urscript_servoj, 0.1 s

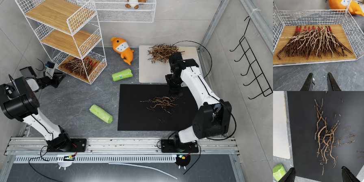R joints 11 83 72 -71 1 94, 272 -254 160, 15 1 -99, -98 -11 -15, 69. L joints 31 102 52 0 53 43, 402 392 101, 75 -49 -45, -54 -84 2, 23. Camera -173 -47 891, 51 -2 -86, 0 -100 3
servoj([0.1843, 1.4484, 1.2618, -1.2349, 0.0204, 1.6465]) # right
rq_move(53) # right
servoj([0.5489, 1.7758, 0.9004, 0.0005, 0.9331, 0.7550]) # left
rq_move(188) # left

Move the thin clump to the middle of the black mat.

halt
